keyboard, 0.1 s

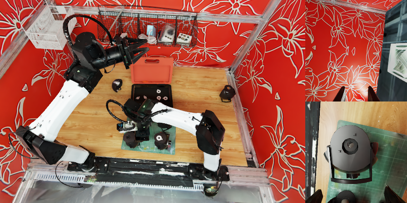R -48 784 306, -19 98 -5, -12 3 99, 78. L -19 375 468, 94 -13 32, -17 -98 10, 29. Camera 897, 2 84 54, 100 -2 0

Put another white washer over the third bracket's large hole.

R> r4 x1
